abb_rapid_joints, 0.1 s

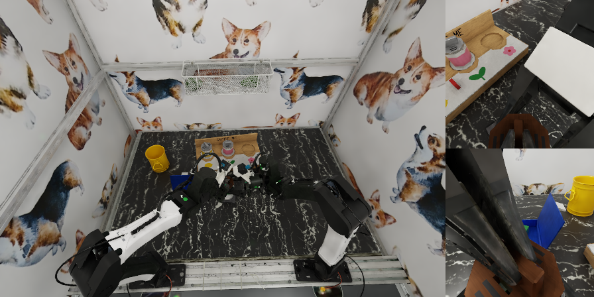R joints 34 103 50 31 -59 -18, 293 36 147, -3 98 -19, 100 2 -2, 54. L joints -44 71 46 -6 -1 0, 290 40 185, 64 -56 -53, -67 -74 -2, 8. Camera -119 58 878, 64 -1 -77, -3 -100 -1
T_ROB_R: MoveAbsJ [33.9,103.3,50.2,31.3,-59.1,-18.0], vmax, fine, tool0;
T_ROB_R: g_MoveTo 53.8;
T_ROB_L: MoveAbsJ [-44.2,71.4,46.3,-5.9,-0.6,0.4], vmax, fine, tool0;
T_ROB_L: g_MoveTo 7.7;

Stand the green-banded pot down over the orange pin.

T_ROB_R: MoveAbsJ [33.7,102.9,50.1,32.4,-58.8,-18.1], vmax, fine, tool0;
T_ROB_R: g_MoveTo 42.5;
T_ROB_L: MoveAbsJ [-44.3,71.2,46.4,-5.2,-1.4,0.2], vmax, fine, tool0;
T_ROB_L: g_MoveTo 0.0;
